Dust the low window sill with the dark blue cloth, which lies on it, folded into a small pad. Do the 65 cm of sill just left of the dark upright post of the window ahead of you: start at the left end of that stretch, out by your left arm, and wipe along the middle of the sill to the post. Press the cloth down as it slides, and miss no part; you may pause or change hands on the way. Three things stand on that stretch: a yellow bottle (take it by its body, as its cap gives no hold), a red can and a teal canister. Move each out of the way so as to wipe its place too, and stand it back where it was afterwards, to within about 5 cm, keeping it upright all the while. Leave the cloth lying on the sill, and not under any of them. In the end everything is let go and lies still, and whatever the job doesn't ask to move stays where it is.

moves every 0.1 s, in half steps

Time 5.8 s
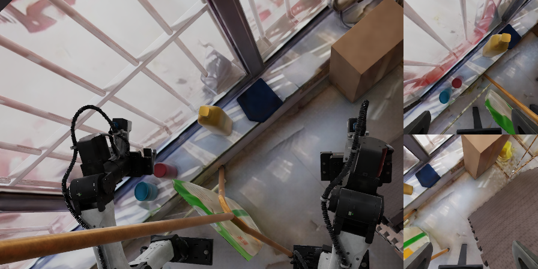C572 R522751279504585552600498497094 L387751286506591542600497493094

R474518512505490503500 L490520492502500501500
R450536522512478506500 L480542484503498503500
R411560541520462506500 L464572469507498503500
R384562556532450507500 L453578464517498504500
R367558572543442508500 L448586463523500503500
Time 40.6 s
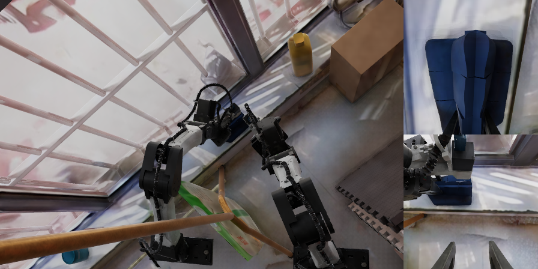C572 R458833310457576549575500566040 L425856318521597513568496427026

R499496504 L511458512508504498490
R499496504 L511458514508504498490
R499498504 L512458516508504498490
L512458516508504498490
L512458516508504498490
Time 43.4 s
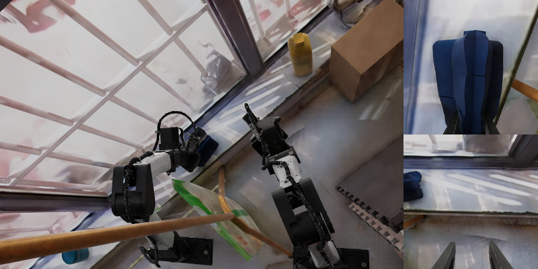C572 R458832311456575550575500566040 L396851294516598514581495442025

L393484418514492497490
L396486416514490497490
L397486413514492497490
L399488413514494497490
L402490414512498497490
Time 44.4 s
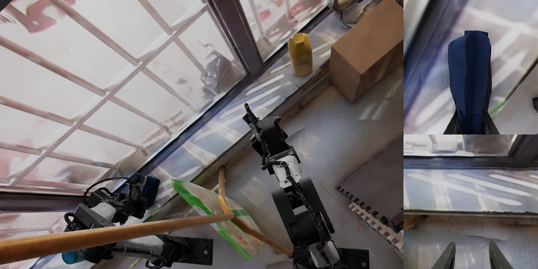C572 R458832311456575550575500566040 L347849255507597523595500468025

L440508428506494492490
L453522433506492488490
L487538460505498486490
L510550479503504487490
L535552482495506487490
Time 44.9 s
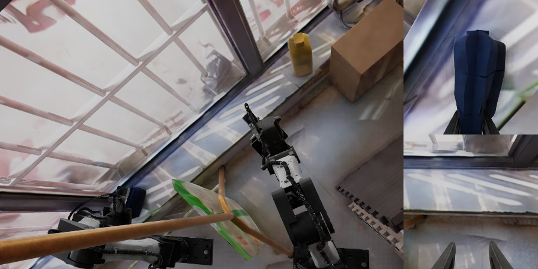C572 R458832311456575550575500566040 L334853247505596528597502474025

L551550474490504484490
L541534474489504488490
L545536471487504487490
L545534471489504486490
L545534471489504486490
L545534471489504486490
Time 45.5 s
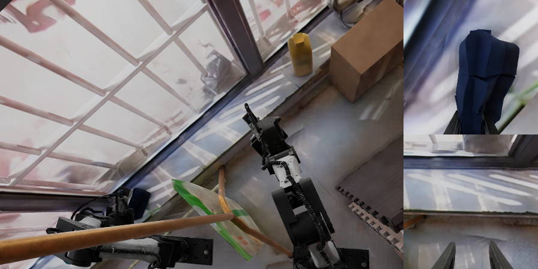C572 R458832311456575550575500566040 L335854247506596528597501474025

L545532471489504486490
L545532471489504486490
L545532471489502486490
L545532471489502486490
L545532471489502486490
L545532471489502486490
L545532471489502486490
L545532471489502486490
L545532471489502486490
L556526483490504482490
L564522493489504480490
L582518509491506478490
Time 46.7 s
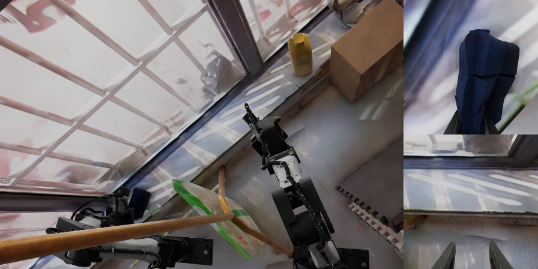C572 R458832311456575550575500566040 L335854247506596527596501474024

L600516524491506478490
L622516539491510478490
L632514545493510479490
L632514545493510481490
L625514541492508483490
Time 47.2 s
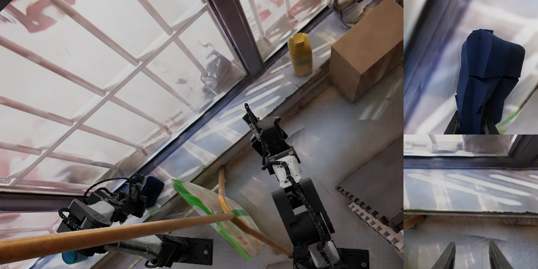C572 R458832311456575550575500566040 L347854258510596525594500465024

L618514540492508485490
L614514539492506485490
L612514538491504488490
L609514536491502488490
L609514534491502490490
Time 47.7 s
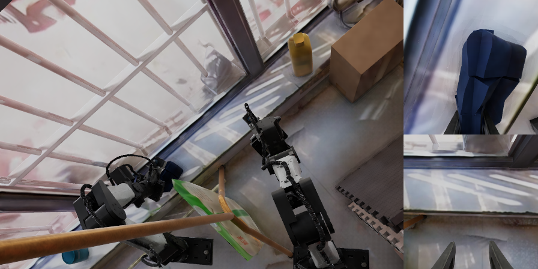C572 R458832311456575550575500566040 L366854274513596524589499455024

L606516531491502490490
L603516529489506490490
L599518530490510492490
L593518536490514492490
L588520541490516494490
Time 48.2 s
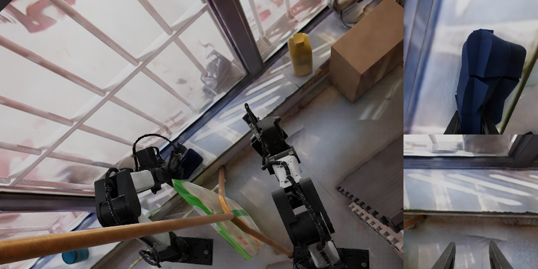C572 R458832311456575550575500566040 L384854286516596522584499445024

L586520542490514494490
L585522540489512496490
L585524538487508497490
L582526536487504497490
L580528535485498497490
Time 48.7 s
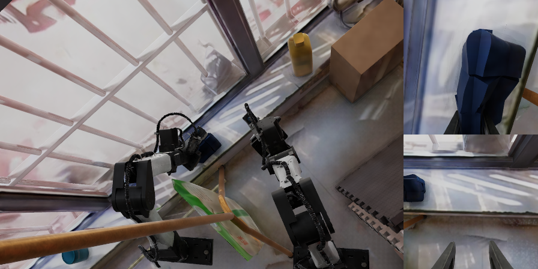C572 R458832311456575550575500566040 L398854299519596522578499437024

L580530533485496499490
L579532531485494499490
L579534531484494502490
L575538530484494502490
L572540528484494502490
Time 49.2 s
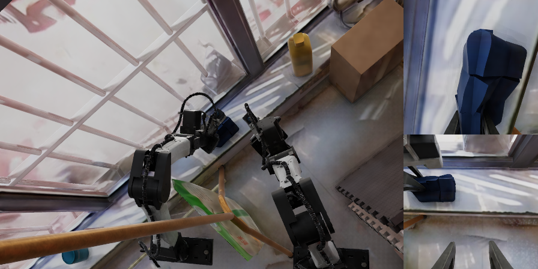C572 R458832311456575550575500566040 L415854313519596521578498437024

L567542521484496502490
L561544516482496504490
L532542495483496506490
L505540476481494508490
L487540462481494508521
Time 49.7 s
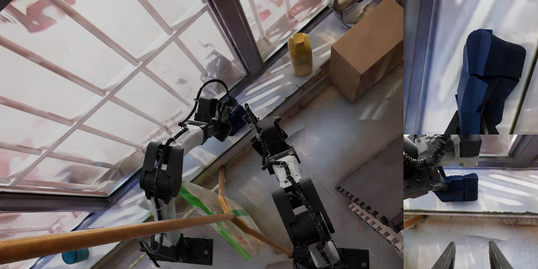C572 R458832311456575550575500566040 L426854323520596522579498438027

L487540464483496508521
L487540464483498506515
L491532471487498505500
L493530471489500505500
L494530473489500505500
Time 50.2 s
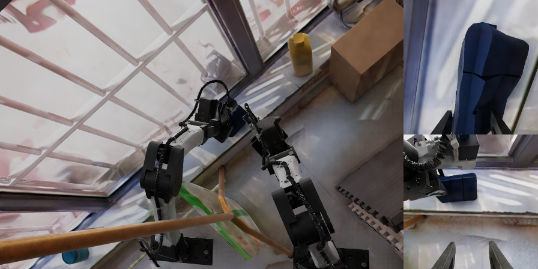C572 R458832311456575550575500566040 L425855322518596520579498439044

L496516482492500502500
L501504494496500501500
L502474500498500500515
L503444503502500500515
L503422505502500500519
L505400511506500499512
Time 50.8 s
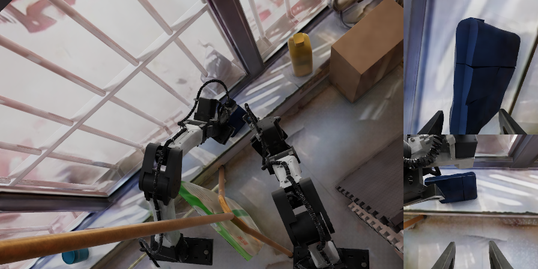C572 R458832311456575550575500566040 L425851320517597517579496439067

L506416515506500499506
L505444511
L503472505
L502482500
L503482503
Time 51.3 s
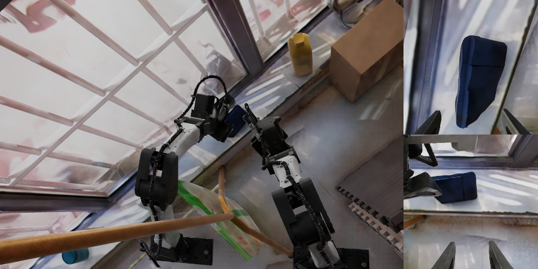C572 R458832311456575550575500566040 L425845321518597518579497439070

L504480507
L504480507
L504480509
L504480509
L504480509
L504480509
L504480509
L504480509
L504480509
L504480509
L504484509
L503492505
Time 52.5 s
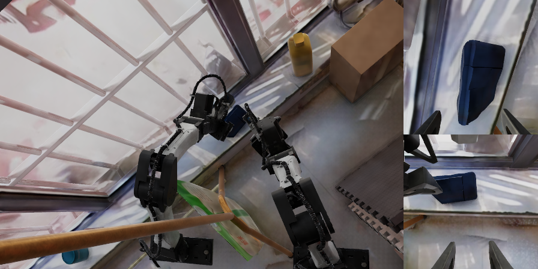C572 R458832311456575550575500566040 L425843322518596519579497439070

hold
hold
hold
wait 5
L475502479
L449506457500502500500
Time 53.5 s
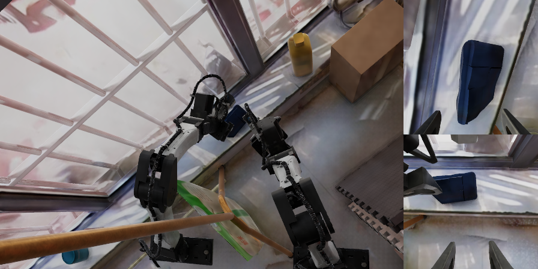C572 R458832311456575550575500566040 L425842321518597519579497439070

L414514424498506500506
L388522409498508500506
L377530406502506500513
L381536405503508497510
L389536405507506494513
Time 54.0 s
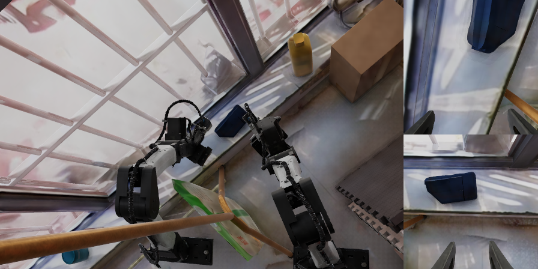C572 R458832311456575550575500566040 L401846301514598515581497442087

L392534406509504494508
L393520402512498491505
L393508402516492490500
R469514507 L395494401519490492500
R436528515502496501500 L399488401519490492500
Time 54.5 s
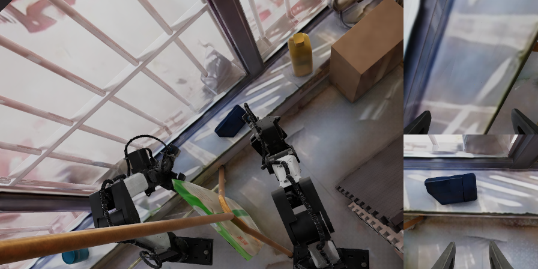C572 R456833312456575550575500566040 L375848279513597521589497454094

R399546524502494501493 L402484398520492489500
R378558524503492503493 L407482392520492487500
R384562529503494503493 L425474380520488487500
R393560533503498505500 L447466369521482483500
R427564531 L477450359525470482500
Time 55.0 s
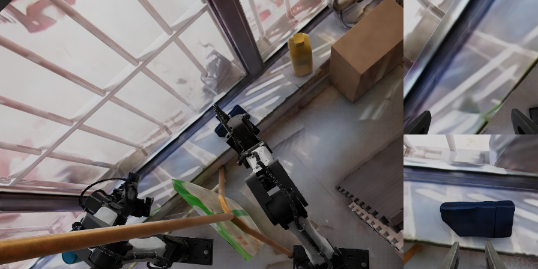C572 R432845317451574547570500572031 L347840256504594535597504478094

R455570527 L499438356528458481500
R485568514 L503434364535450482500
R497562507 L499438375539444483500
R511564485493504496500 L469454396544442486500
R522570470488502491500 L428456414548442495500
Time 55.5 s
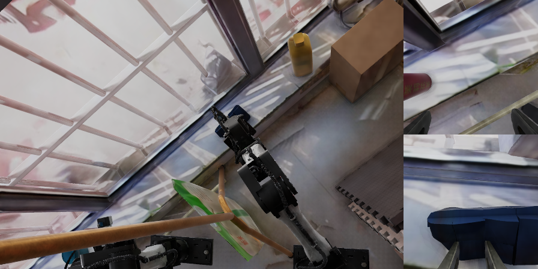C572 R429857318452575546570501571031 L335828224484587546597504525094

R531576458480502486500 L392472435548442503500
R542586443475502481500 L379490446548440505500
R540580443475502481500 L389500466545446506500
R539578446475502481500 L397502471537452510500
R539576446475502481500 L431500485529468508500
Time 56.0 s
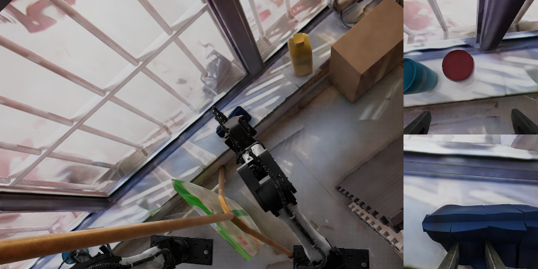C572 R430858318453575546570501571031 L315826213464577552583501556094

R541576445475502481500 L460500495524482505500
R541576445475502481500 L482502500519490504500
R540576443475502481500 L493506504516494500500
R540576443475502481500 L499510504515496501500
R541576445475502481500 L501512506514498499500
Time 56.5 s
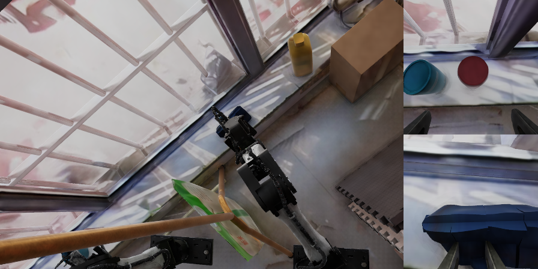C572 R430858318453575546570501571031 L311824212460575552579501561094

R540576443475502481500 L501512506515500501500
R540576443475502481500 L503512505514500499500
R540576443475502481500 L503512505514500499500
R540576443475502481500 L503512505514500499500
R540576443475502481500 L503512505514500499500
R540576443475502481500 L503512505514500499500
R540576443475502481500 L501510506510500500500
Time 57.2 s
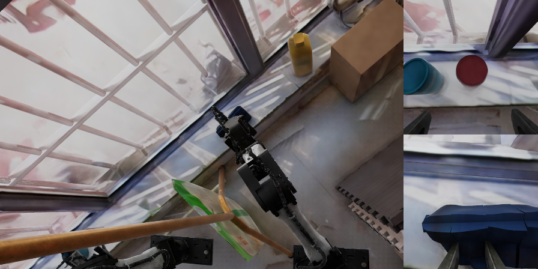C572 R430858318453575546570501571031 L311826212460574555579497561094

R540576443475502481500 L499502504507500503500
R540576443475502481500 L497498503
R540576443475502481500
R541576445475502481500
R540576443475502481500
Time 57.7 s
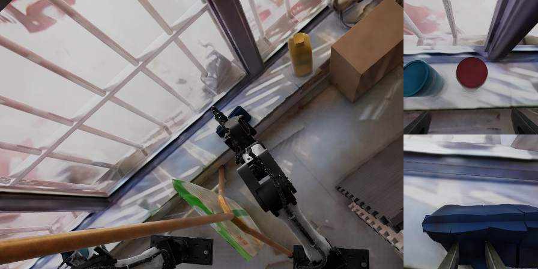C572 R430858318453575546570501571031 L311826212459572556579497561094

R540576443475502481500
R540576443475502481500
R540576443475502481500 L502502501
R541576445475502481500 L504504501
R540576443475502481500 L504504501
R547578454477504481500 L493522516
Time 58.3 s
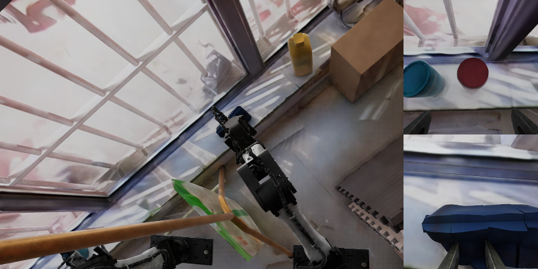C572 R430858318453575546570501571031 L310826212459572556579498561094

R553580465479508480500 L481538531
R562582477481508480500 L470558548
R569584486480510478500 L463568560
R588586498478510478500 L465564553
R604588506477508479500 L468556540
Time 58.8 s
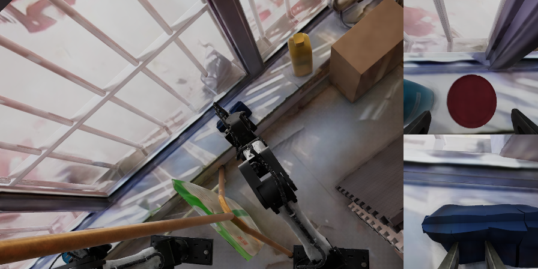C572 R431858324453573549572500569030 L305836221461570559580494560094

R619588507473508480500 L473542525492496502500
R622588502471506480500 L477534516492496502500
R618588493469504481500 L485522508492496502500
R608582489469502483500 L490514502492496502500
R606582487468502485500 L492508500492498502460
